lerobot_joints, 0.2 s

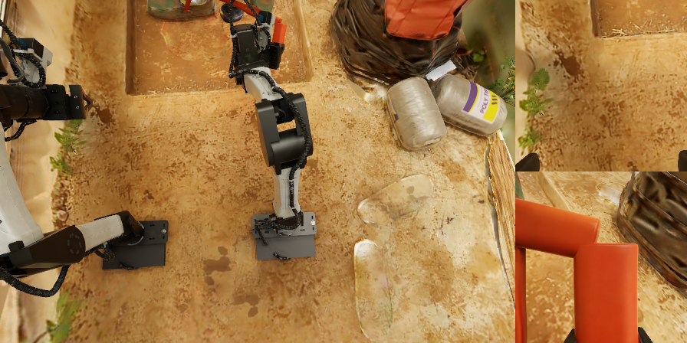R joints 13 117 82 -1 46 7, 544 -233 154, 70 -58 -41, -48 -81 33, 36. L joints 13 77 98 -83 7 12, 279 273 312, 48 -1 -88, -2 -100 0, 94. Camera -36 -118 853, 25 -4 -97, -6 -100 3
{"right_j1.pos": 12.6, "right_j2.pos": 117.4, "right_j3.pos": 82.1, "right_j4.pos": -1.0, "right_j5.pos": 46.2, "right_j6.pos": 6.8, "right_grip.pos": 38, "left_j1.pos": 12.7, "left_j2.pos": 77.1, "left_j3.pos": 97.7, "left_j4.pos": -82.9, "left_j5.pos": 6.7, "left_j6.pos": 12.4, "left_grip.pos": 100}

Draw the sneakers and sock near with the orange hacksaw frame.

{"right_j1.pos": 12.5, "right_j2.pos": 116.9, "right_j3.pos": 83.5, "right_j4.pos": 4.9, "right_j5.pos": 46.9, "right_j6.pos": 7.5, "right_grip.pos": 0, "left_j1.pos": 12.7, "left_j2.pos": 77.1, "left_j3.pos": 97.7, "left_j4.pos": -82.9, "left_j5.pos": 6.7, "left_j6.pos": 12.4, "left_grip.pos": 100}
